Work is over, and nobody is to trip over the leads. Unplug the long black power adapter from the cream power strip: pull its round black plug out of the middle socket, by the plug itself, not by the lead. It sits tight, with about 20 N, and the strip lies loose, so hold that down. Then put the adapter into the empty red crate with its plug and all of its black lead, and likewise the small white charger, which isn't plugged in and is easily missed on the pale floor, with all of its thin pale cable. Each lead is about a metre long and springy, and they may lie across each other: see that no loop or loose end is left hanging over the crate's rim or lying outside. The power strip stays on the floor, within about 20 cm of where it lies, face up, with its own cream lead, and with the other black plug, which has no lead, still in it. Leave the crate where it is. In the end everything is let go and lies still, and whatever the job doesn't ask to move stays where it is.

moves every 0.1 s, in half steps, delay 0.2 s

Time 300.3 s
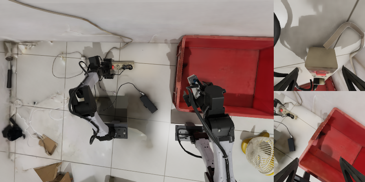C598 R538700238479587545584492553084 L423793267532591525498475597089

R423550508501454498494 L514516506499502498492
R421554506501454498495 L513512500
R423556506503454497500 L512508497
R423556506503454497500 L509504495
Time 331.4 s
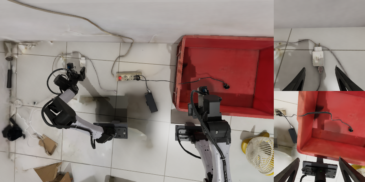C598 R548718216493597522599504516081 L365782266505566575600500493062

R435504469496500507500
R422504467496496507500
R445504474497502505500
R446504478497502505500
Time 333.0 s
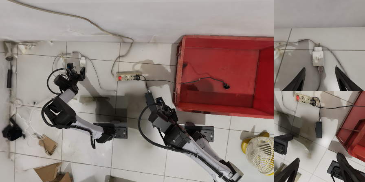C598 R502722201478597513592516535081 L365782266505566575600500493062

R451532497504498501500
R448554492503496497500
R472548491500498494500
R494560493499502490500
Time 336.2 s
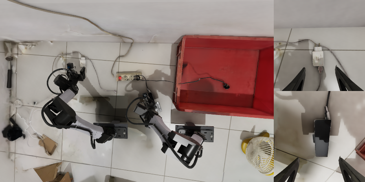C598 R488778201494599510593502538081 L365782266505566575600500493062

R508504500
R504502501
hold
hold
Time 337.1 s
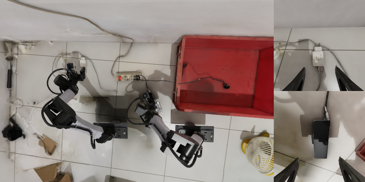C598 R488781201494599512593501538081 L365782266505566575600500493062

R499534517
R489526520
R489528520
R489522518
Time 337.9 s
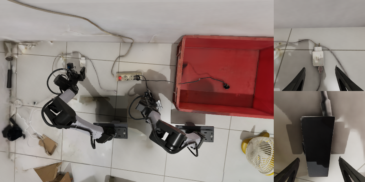C598 R490796201498599510593498537081 L365782266505566575600500493062

R483510520
R483508520
R485502519
R485498519
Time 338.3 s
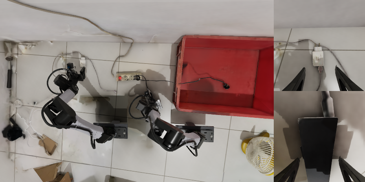C598 R490799202498599510593498536081 L365782266505566575600500493062

R483494520
R485494519
R485494519502500506460
R484496517501500504460
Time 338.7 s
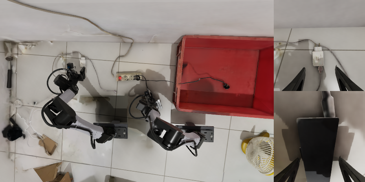C598 R490799202498599510593498536081 L365782266505566575600500493062

R487496514501500504460
R490496509501500504460
R492496507501500502460
R493496504501500502460
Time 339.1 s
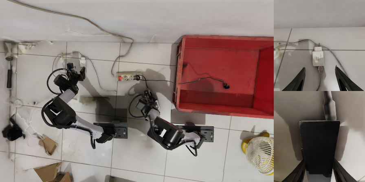C598 R489799203497599510593499536052 L365782266505566575600500493062

R493496504
hold
hold
hold
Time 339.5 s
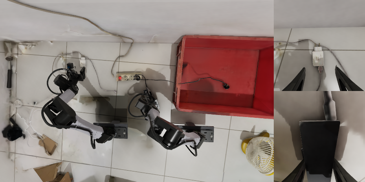C598 R488799204496599511593500536052 L365782266505566575600500493062

R498450501502500506490
R499402502505500509490
R495360506507500517490
R486340510509500522490
R492346507508498521490
R500354500505498517490
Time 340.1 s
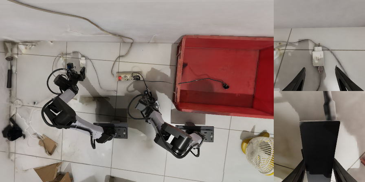C598 R488785205493599512593502536052 L365782266505566575600500493062

R498358499506498519490
R490352503506498521490
R478342511509498524490
R475336514510500528490
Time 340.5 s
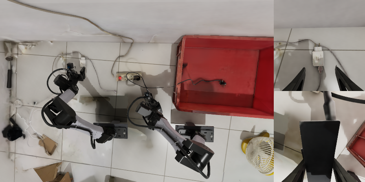C598 R490762204488598514593506537052 L365782266505566575600500493061

R481338514510500526490
R489338512509500524490
R500342513509498522490
R508342514511498522490
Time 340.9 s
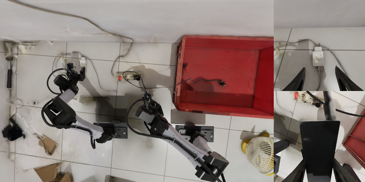C598 R489738206481597517592512537052 L365782266505566575600500493061

R530348518510498520490
R545352520511498518490
R567368522512498511490
R580380525512496507490
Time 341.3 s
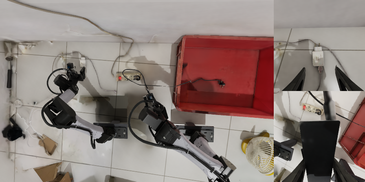C598 R494716209476595519592516536052 L365782266505566575600500493061

R581410522511496503490
R575432520511494503490
R571448515511492501490
R548460507509492502490
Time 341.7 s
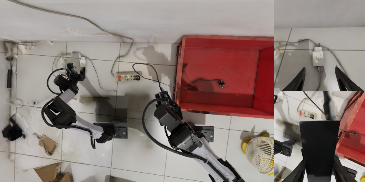C598 R509700214478595523593514533052 L365782266505566575600500493061

R550464506508492500490
R559468508508492500490
R575468514508494498490
R552470508510492499490
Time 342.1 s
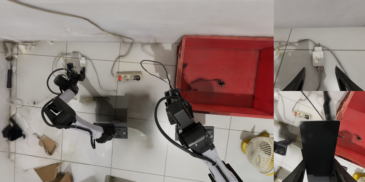C598 R520697217481595524594510533052 L365782266505566575600500493061

R550472506510492497490
R558476506509492495490
R576478511508496493490
R554478507510492497490
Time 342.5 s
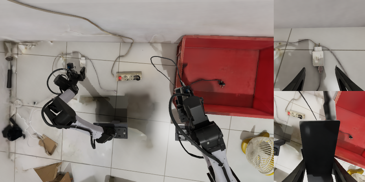C598 R531695220486596525595505532052 L365782266505566575600500493061

R552478508509492495490
R559478508509492495490
R572480512508494493490
R550484508507492494490
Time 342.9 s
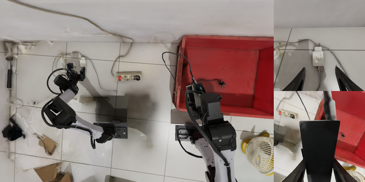C598 R544695223491596527595500530052 L365782266505566575600500493061

R547486511505490494490
R556488515504492493490
R572490519504496491490
R550490515505494494490
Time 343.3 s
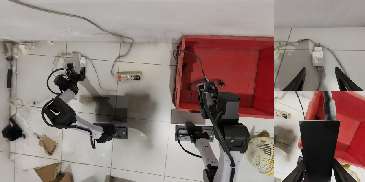C598 R555693225496596529595495530052 L365782266505566575600500493061

R551488517504492493490
R560488520506494492490
R574488524507496490490
R554490520506494492490
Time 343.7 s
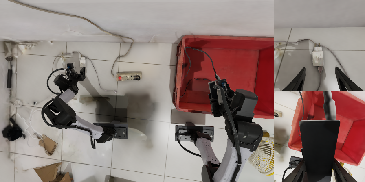C598 R567693227501596528595490529052 L365782266505566575600500493061

R552488522506494492490
R561486524507494490490
R577486528509496487490
R556488521505496490490
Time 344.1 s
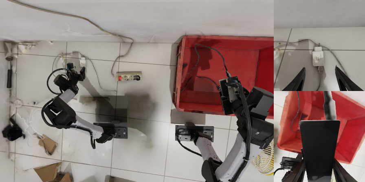C598 R578693230506596529595485528052 L365782266505566575600500493061

R558490521505496490490
R565490523507496490490
R579490527507498488490
R556490521505498490490
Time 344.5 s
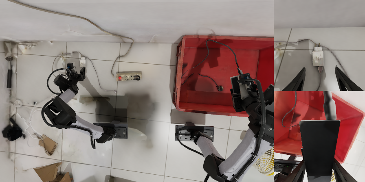C598 R589693233511595530594480528052 L365782266505566575600500493061

R556496521505496490490
R564500521505498490490
R580504525505498488490
R558504521504498491490
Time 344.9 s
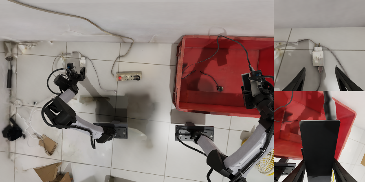C598 R600694236516594531593475527052 L365782266505566575600500493061

R554512520502496493490
R556516521504496493490
R570524525504496493490
R549520519503496495490
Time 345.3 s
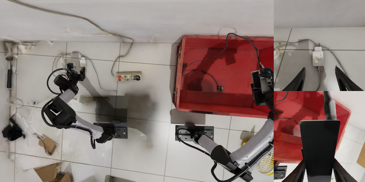C598 R611697239520593530592471527052 L365782266505566575600500493061

R540530517
R541538519501494498490
R546558516
R529560508495496506490
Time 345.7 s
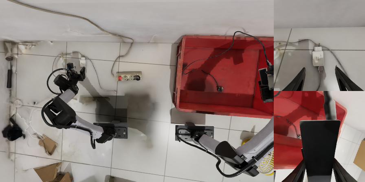C598 R622702242524592531590467528052 L365782266505566575600500493061

R516570506494494508490
R511572509496492509490
R515584510495492510490
R506572507495494512490
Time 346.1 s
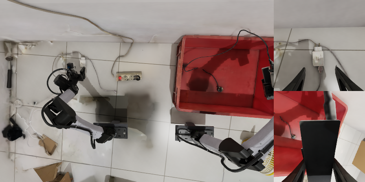C598 R629710244524592529590467530052 L365782266505566575600500493061

R499576504495494512490
R495578506498492513490
R495588506496492514490
R490576503496494514490
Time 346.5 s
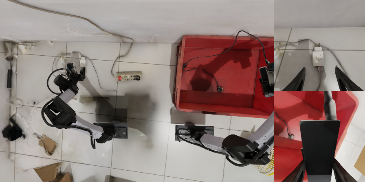C598 R632722245521594526590470533052 L365782266505566575600500493061

R488578501496494516490
R487578504498492515490
R488590503496492516490
R483578499496494516490
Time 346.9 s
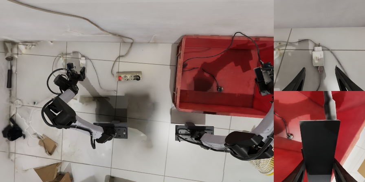C598 R633733245517596524590475536052 L365782266505566575600500493061

R483578499496494516490
R484578501496492516490
R486592502496492516490
R480578497496494516490
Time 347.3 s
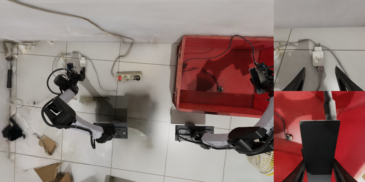C598 R634745245513597521590480540052 L365782266505566575600500493061

R480580495494494516490
R481578499496494516490
R484590503497492518490
R483574499496494516490
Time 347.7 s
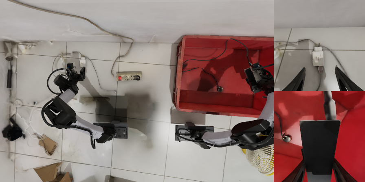C598 R634758245508598517589485543052 L365782266505566575600500493061

R485572500498494515490
R490570507500494513490
R490580509498492515490
R490562509500494513490
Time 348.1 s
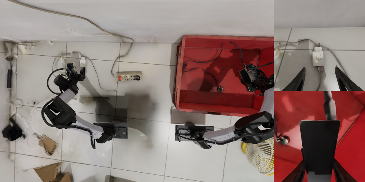C598 R633771244502599513589492546052 L365782266505566575600500493061

R496554514503494510490
R499542517504496507490
R501544516504496507490
R495542510503496510490
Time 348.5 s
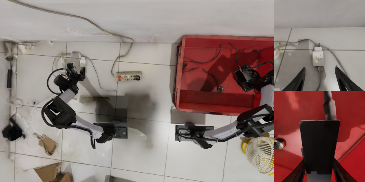C598 R632783244497600509587499549052 L365782266505566575600500493061

R495538510503498510490
R495528512506498507490
R495522512506500505490
R493518510506500505490
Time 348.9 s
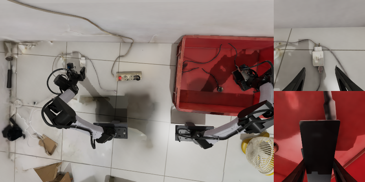C598 R632790244494600507587501550052 L365782266505566575600500493061

R490520509506500507490
R492520509506500507490
R490520507504500507490
R492516507504500505490
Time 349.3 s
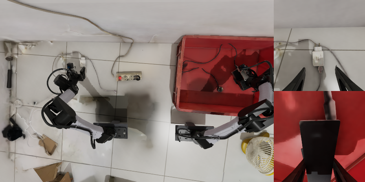C598 R633792245495600508587500550052 L365782266505566575600500493061

R492510509506500505490
R494504508506500505490
R492502507504500505490
R492502507504500505490
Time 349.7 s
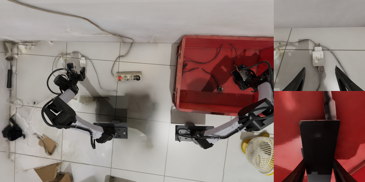C598 R633794245494600508587501550052 L365782266505566575600500493061

R492502507504500505490
R492502507504500505490
R493502504
R495500504
hold
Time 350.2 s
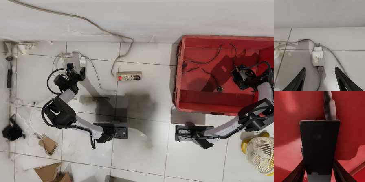C598 R632795245493599509587501550052 L365782266505566575600500493061

hold
hold
hold
R500500500500500500524 L497520511
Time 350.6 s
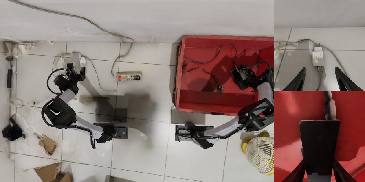C598 R632795245492599510587502550052 L365782266505566575600500493061

R500500500500500500524 L494540523
R500500500500500500520 L490558530
L490560530
R499502496 L493542527
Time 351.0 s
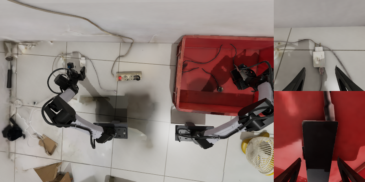C598 R632794246492599511586501550075 L364785267505566575600500493061

R499502496 L495532524
L494526523
L495524518
L498526515500498500495
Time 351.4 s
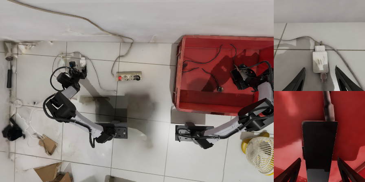C598 R632794246492599511586501550075 L363792269505567575600500493061

L498522513502498499495
L498522513
L500522513
L500522513
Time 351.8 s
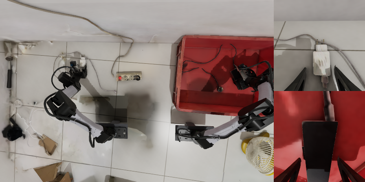C598 R632794246492599511586501550075 L363796270505566575600500494057

L500522513
L500518513
L501512512
L501508512
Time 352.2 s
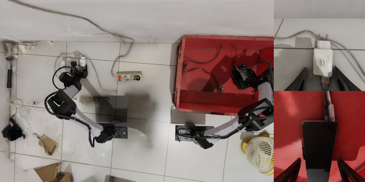C598 R632794246492599511586501550075 L363798270505566575600499494057

L501508510
L501508510
L501508510
L502508508
L503506503498500501460
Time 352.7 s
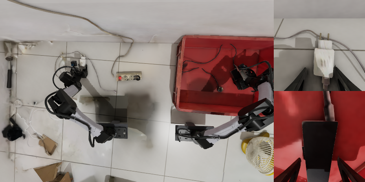C598 R632794246492599511586501550075 L363799271505566575600500494057

L502506499498500501460
L501506496498500499460
L501506496498500499460
L501506496498500499460
